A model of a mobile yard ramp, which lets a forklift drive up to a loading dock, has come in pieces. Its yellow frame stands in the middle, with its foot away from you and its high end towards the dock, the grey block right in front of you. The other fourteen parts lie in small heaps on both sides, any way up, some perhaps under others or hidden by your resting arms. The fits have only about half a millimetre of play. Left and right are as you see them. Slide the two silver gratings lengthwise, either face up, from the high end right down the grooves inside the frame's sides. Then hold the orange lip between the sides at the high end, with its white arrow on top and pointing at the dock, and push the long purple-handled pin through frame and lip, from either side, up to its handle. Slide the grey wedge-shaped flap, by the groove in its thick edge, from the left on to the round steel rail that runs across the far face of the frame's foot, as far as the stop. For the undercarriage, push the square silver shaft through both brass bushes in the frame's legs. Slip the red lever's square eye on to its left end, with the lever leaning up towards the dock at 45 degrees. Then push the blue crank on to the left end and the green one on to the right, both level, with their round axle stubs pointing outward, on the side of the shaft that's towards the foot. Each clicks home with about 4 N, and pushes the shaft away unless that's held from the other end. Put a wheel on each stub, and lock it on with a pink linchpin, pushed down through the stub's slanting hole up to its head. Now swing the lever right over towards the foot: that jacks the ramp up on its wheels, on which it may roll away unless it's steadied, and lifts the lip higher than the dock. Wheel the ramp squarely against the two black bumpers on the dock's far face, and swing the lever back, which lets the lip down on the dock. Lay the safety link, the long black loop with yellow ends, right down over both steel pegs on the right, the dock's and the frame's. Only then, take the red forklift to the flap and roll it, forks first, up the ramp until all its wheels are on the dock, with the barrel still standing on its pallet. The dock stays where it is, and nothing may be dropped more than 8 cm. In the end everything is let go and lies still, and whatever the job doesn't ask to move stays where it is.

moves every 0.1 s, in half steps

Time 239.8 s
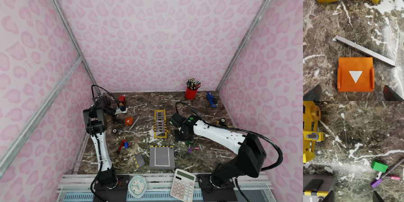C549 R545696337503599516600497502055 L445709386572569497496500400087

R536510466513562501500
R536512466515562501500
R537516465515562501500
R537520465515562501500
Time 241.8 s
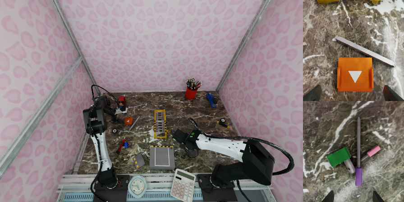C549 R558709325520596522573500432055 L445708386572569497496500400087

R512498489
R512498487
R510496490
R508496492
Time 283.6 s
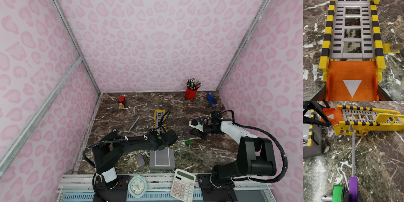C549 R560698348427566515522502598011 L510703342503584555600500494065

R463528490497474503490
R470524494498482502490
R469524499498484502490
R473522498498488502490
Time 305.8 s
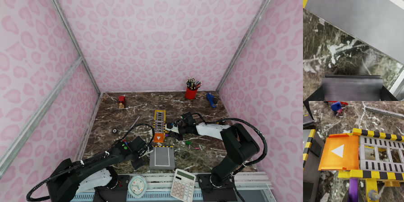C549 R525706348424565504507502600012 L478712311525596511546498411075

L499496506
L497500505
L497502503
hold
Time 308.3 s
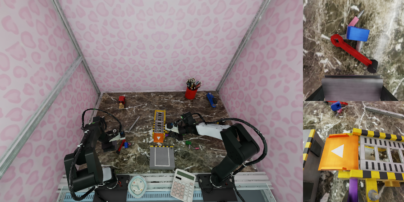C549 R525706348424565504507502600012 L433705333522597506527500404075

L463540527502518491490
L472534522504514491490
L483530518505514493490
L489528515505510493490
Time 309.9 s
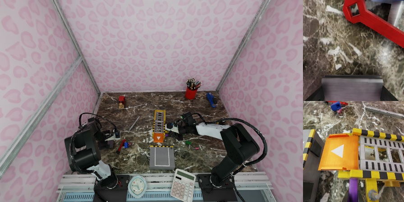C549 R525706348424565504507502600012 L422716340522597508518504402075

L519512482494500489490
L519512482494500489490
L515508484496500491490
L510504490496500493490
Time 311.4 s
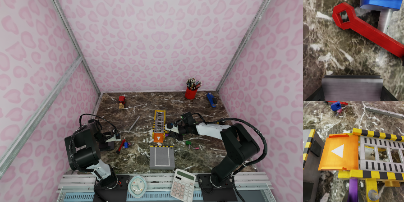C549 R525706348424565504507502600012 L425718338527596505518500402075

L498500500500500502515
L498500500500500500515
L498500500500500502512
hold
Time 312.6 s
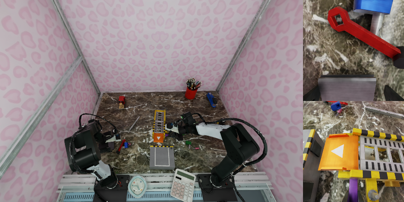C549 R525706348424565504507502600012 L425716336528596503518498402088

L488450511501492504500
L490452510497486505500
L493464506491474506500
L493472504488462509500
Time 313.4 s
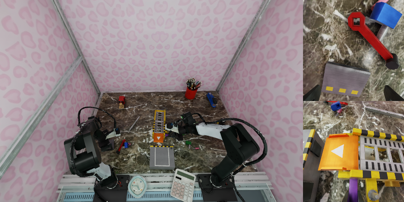C549 R525706348424565504507502600012 L425711336524597499546488412088

L486486511484442520500
L486488511484440520500
L484488512486440519500
L484488512488440521500
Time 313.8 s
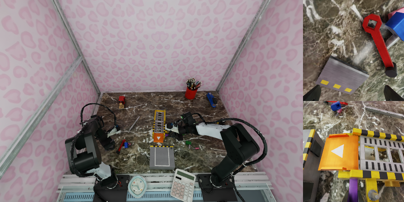C549 R525706348424565504507502600012 L426710336518598496568484429088

L484490512488440521500
L485490514489440523500
L485488514491440523500
L485488514491440524500
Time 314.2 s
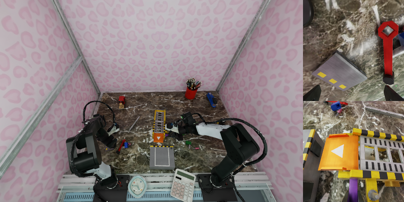C549 R525706348424565504507502600012 L426710335513599493586485451088

L485490514493440524500
L485490514493440524500
L483490516496454521500
L483488516499470516500
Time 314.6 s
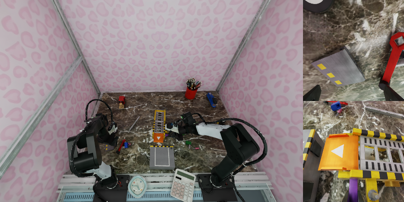C549 R525706348424565504507502600012 L426710335508599491596490473088

L483490516503484512500
L485490516502492510500
L485490516502494510500
L485490516502496510500
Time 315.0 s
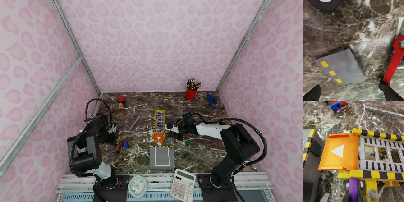C549 R525706348424565504507502600012 L425709336506599491597492478088

L488494513504498507500
L493498506
L497500503
hold
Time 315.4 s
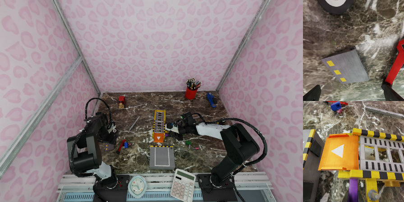C549 R525706348424565504507502600012 L424709337504600492598495479088

hold
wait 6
L500500502499484504500
L500502502498470509500
L500500500497456513500
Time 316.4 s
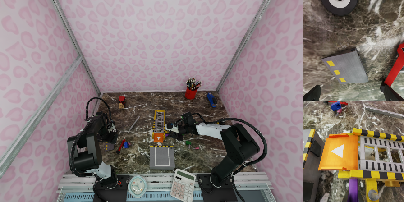C549 R525706348424565504507502600012 L424709337502600492599497485088

L498500498498448517500
L496500499498442519500
L494500499498440519500
L493500497498438521500
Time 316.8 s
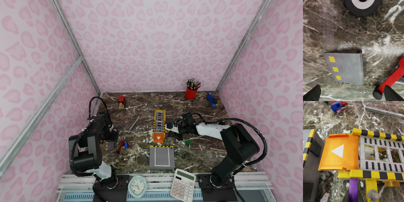C549 R525706348424565504507502600012 L425709337497600491599504510088

L493500497500438520500
L493500497502438520500
L491498498503438522500
L491500496503438522500
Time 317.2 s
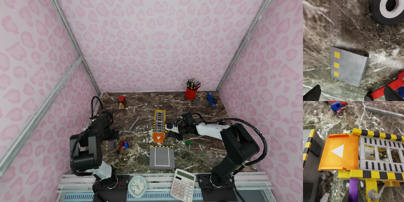C549 R525706348424565504507502600012 L425709338491599490592512536088

L493500495505440521500
L490500494507440523500
L490500494507440523500
L490500492507440523500
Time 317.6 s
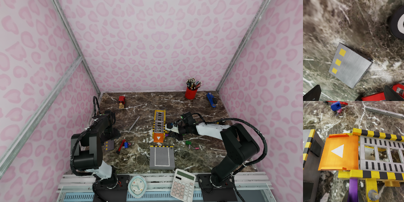C549 R525706348424565504507502600012 L425709338485598490578518560088

L490500490509438523500
L490500490509438523500
L489502488509440525500
L491502488511440524500
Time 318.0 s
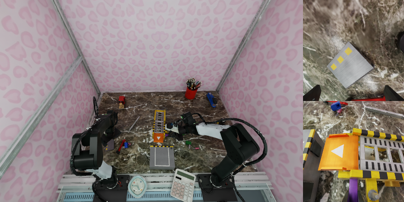C549 R525706348424565504507502600012 L426708339479597491558520579088

L489504486511440524500
L488504484513440524500
L488504480513442524500
L487506478513442524500
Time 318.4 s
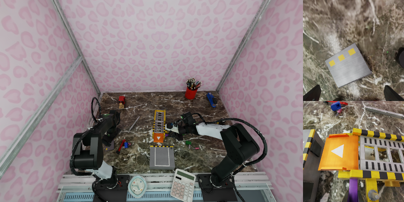C549 R525706348424565504507502600012 L426708340473596493533516593088

L487506478513442524500
L487504478515442523500
L487504478517442523500
L487506476517446521500
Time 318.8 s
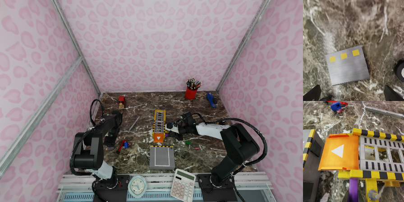C549 R525706348424565504507502600012 L426708340468594494507509599088

L485504479517448521500
L485502479514456519500
L486502481512462518500
L487504478505474513500
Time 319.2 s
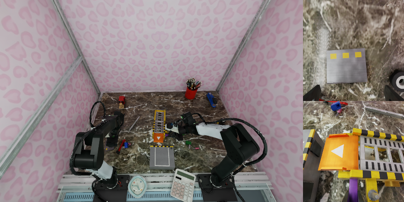C549 R525706348424565504507502600012 L426708340463593496487500599088

L487504476500484510500
L487504476496492509500
L486504474494496510500
L487504476493498508500
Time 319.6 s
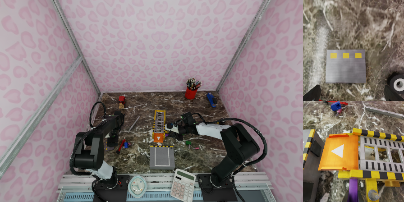C549 R525706348424565504507502600012 L426708340462592496482498598088

L489504476493498508500
L489504478495498505500
L493500485
L496498491
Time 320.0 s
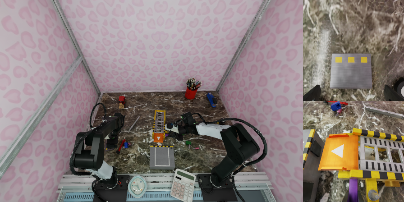C549 R525706348424565504507502600012 L425709338460591493482499598088

L497496497
L499496496
L499498496
L499498496
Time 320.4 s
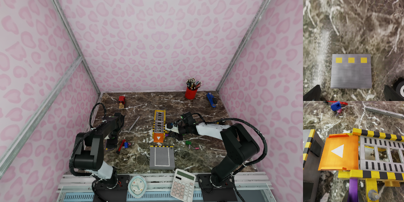C549 R525706348424565504507502600012 L425708338460591494482499598088

hold
hold
hold
hold
L495512497
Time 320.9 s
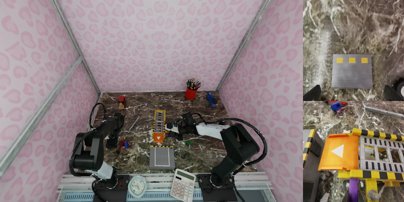C549 R525706348424565504507502600012 L425708337460591493482499598088

L490524494498498500500
L491532498
L491532506
L492532512
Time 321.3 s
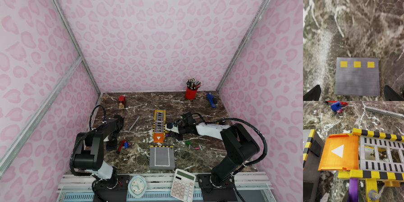C549 R525706348424565504507502600012 L424712335460591491480501598088

L492532512
L493530514
L493528514
L494524511
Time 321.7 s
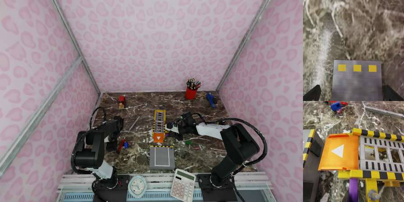C549 R525706348424565504507502600012 L423715335460591491480500598088

L494522511
L496518511
L496516509
L496512509
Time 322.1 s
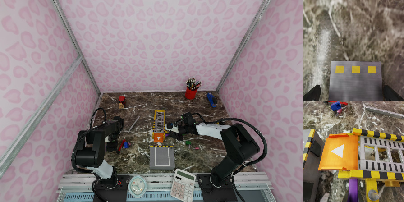C549 R525706348424565504507502600012 L423716336460591492480500598088

L495512507
L495510507
L495510507
L497508505
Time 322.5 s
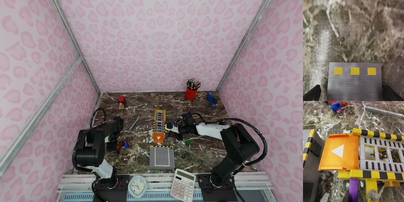C549 R525706348424565504507502600012 L422717336460591492481500598088

L499504504
L498502502502502500473
L500500502500500500473
L500500500500500500485
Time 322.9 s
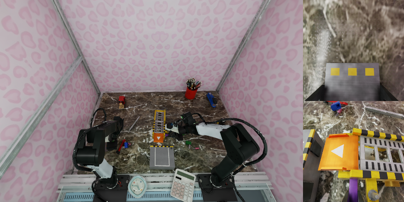C549 R525706348424565504507502600012 L422718337459591493481500598075

L500500500500500500488
L500500500500500500488
L500500500500500500488
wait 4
L500494500
L500488500
L500478498
L500470498
L500460500
L501450504
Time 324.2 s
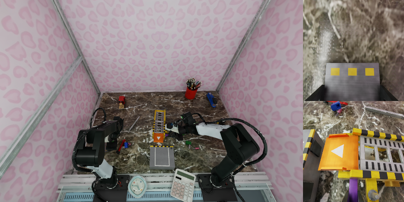C549 R525706348424565504507502600012 L422716336459591491481501598075

L500456508
L499466506
L500476502
L501480504
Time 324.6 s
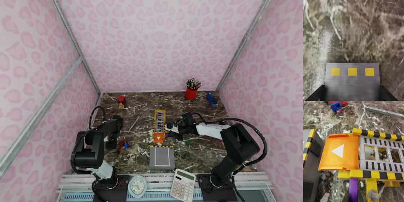C549 R525706348424565504507502600012 L422714336459591491481501598075

L501480506
L500482508
L501488506
L500496502
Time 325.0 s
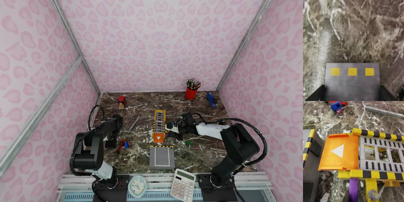C549 R525706348424565504507502600012 L422711336459591492481500598075

hold
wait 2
L511496514500508500490
L522492526502516500490
L536486545502528500490
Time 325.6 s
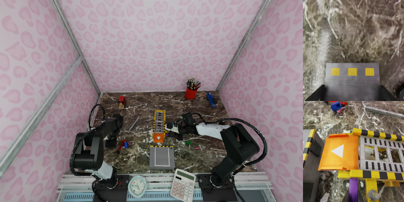C549 R525706348424565504507502600012 L424710338459591495485499599075

L550484559500538500490
L555486566498544502490
L556492568497546503490
L541498548495536503490
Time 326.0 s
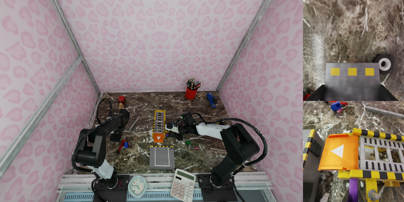C549 R525706348424565504507502600012 L432707349460591505506497600075

L540498553497538505490
L545498558497542505490
L540500553499536504490
L546502562501540504490
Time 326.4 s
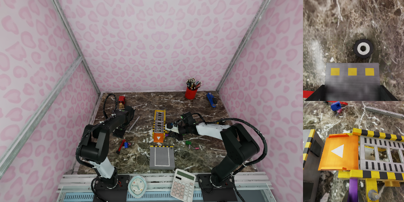C549 R525706348424565504507502600012 L439705356460591511524499597075

L547502567501542504490
L542504562503536503490
L550502569504540501490
L553504572505544503490
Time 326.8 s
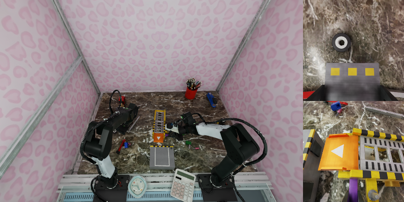C549 R525706348424565504507502600012 L445704363462591517542500591075

L547504566504536501490
L553506572504540501490
L557506576506544501490
L551508567506538501490
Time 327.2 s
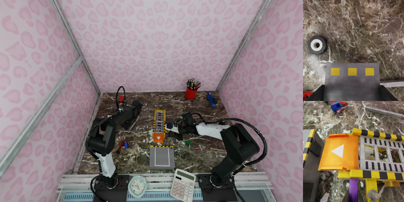C549 R525706348424565504507502600012 L451704372465590524558501581075

L558510571506542499490
L564510576506544499490
L556510570505538497490
L565510574505542495490
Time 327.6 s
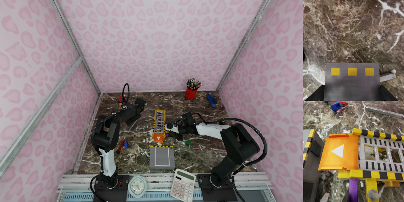C549 R525706348424565504507502600012 L456705380468590530572503569075

L572512576505546495490
L566512569507540494490
L571516573507542492490
L574516576507546492490
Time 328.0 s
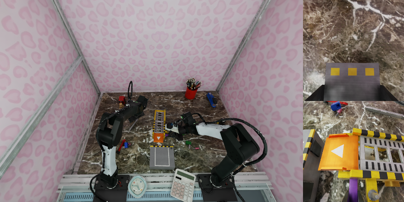C549 R525706348424565504507502600012 L463706388473590535584504555075

L567512571507540492490
L574514576508544492490
L579514579508548492490
L573514572508542492490
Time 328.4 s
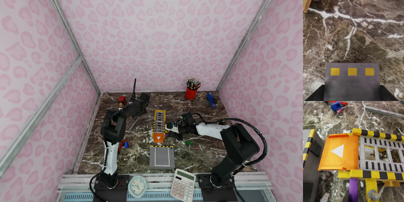C549 R525706348424565504507502600012 L470707397480590538592504538075

L578516575508544492490
L580518577508548492490
L573514572508542492490
L576518569508544492490
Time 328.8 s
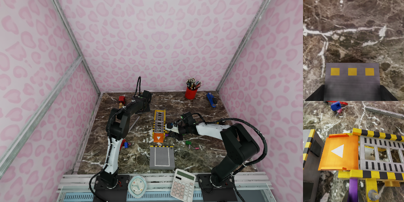C549 R525706348424565504507502600012 L476710406488590541598504520075

L576520565508542492490
L576518565508540490490
L573520554508534490490
L568520540506530490490
